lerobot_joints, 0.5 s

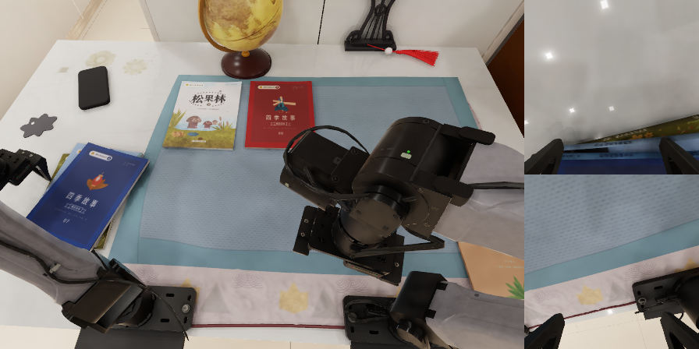R joints 56 61 49 -78 1 73, 78 -107 106, 0 0 -100, -28 -96 0, 92. L joints 55 110 75 -55 2 -18, 199 513 23, 1 -1 -100, 96 -29 1, 91. Camera -45 -5 545, 51 5 -86, 5 -100 -2
{"right_j1.pos": 55.6, "right_j2.pos": 60.8, "right_j3.pos": 49.3, "right_j4.pos": -77.7, "right_j5.pos": 0.6, "right_j6.pos": 72.7, "right_grip.pos": 100, "left_j1.pos": 54.7, "left_j2.pos": 110.0, "left_j3.pos": 75.4, "left_j4.pos": -55.0, "left_j5.pos": 1.5, "left_j6.pos": -18.3, "left_grip.pos": 99}

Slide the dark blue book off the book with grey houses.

{"right_j1.pos": 55.6, "right_j2.pos": 60.8, "right_j3.pos": 49.3, "right_j4.pos": -77.7, "right_j5.pos": 0.6, "right_j6.pos": 72.7, "right_grip.pos": 100, "left_j1.pos": 53.9, "left_j2.pos": 106.8, "left_j3.pos": 71.2, "left_j4.pos": -53.6, "left_j5.pos": 1.6, "left_j6.pos": -19.6, "left_grip.pos": 100}
